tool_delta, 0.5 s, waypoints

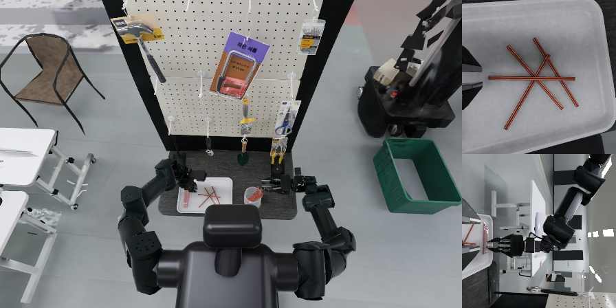R 140 1166 611, -99 9 6, 6 0 100, 24. L -227 1335 675, 27 96 -5, -19 0 -98, 14. Camera 1394, -2 83 56, 100 2 0

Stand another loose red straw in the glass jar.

R500500500500500500499 L520500541500500500499
